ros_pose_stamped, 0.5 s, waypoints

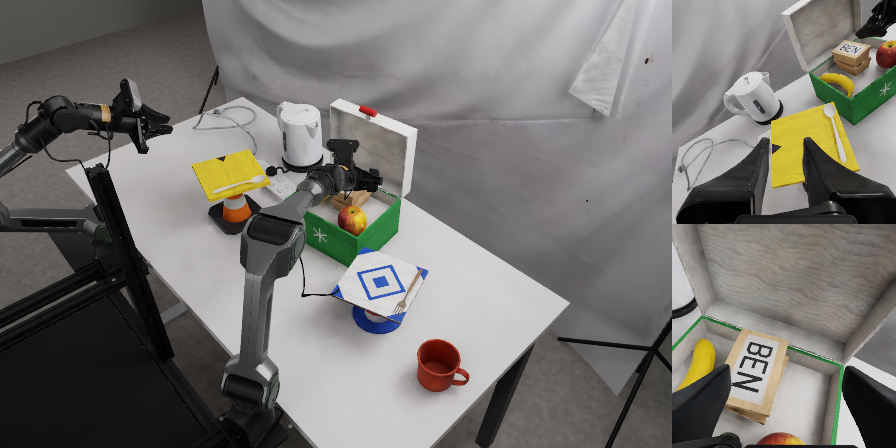R 519 -36 220, 77 34 -55, 47 -88 12, 86. L 189 277 362, 89 -12 -44, -30 -88 -38, 26. Camera -230 -798 1037, 49 55 -68, 75 -67 0
right_pose: {position: {x: 0.5191, y: -0.0358, z: 0.2199}, orientation: {x: -0.847, y: -0.240, z: -0.471, w: 0.065}}
right_gripper: {position: 0.0861}
left_pose: {position: {x: 0.1892, y: 0.2769, z: 0.3625}, orientation: {x: -0.814, y: 0.235, z: -0.525, w: 0.080}}
left_gripper: {position: 0.0260}

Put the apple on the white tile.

right_pose: {position: {x: 0.4446, y: -0.0601, z: 0.1639}, orientation: {x: -0.942, y: -0.161, z: -0.269, w: -0.120}}
right_gripper: {position: 0.0866}
left_pose: {position: {x: 0.1890, y: 0.2768, z: 0.3626}, orientation: {x: -0.814, y: 0.235, z: -0.525, w: 0.080}}
left_gripper: {position: 0.0258}
